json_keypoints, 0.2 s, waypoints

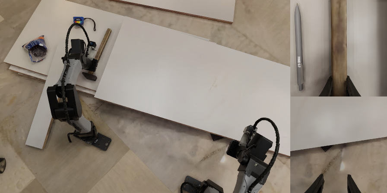R 227 -332 175, 40 0 -92, -1 -100 0, 40. L 345 475 88, 41 4 -91, 13 -99 2, 22. Camera -19 -7 1100, 30 14 -95, 42 -91 0
{"right": {"points": [179.2, -331.5, 285.1, 227.0, -301.5, 175.0, 226.7, -362.0, 175.0]}, "left": {"points": [296.1, 470.5, 197.9, 348.0, 454.6, 88.8, 342.6, 495.9, 88.2]}}

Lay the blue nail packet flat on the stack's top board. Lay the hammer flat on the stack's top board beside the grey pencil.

{"right": {"points": [179.2, -331.3, 285.0, 227.0, -301.5, 174.8, 226.7, -361.7, 174.8]}, "left": {"points": [297.7, 473.8, 197.8, 352.7, 450.1, 89.5, 343.9, 510.0, 88.8]}}
